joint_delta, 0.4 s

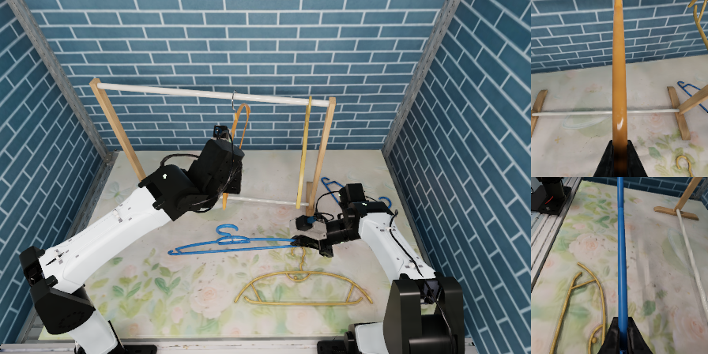R joints 3 79 55 -56 -57 -88, 239 -154 182, 6 84 -54, 99 3 15, 7. L joints -50 99 108 -51 -34 -27, 356 19 342, 83 -12 -54, -14 -99 0, 11. Camera -135 -65 881, 65 -1 -76, -1 -100 1

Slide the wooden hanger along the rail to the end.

R500500500501501500493 L546455465510535536489
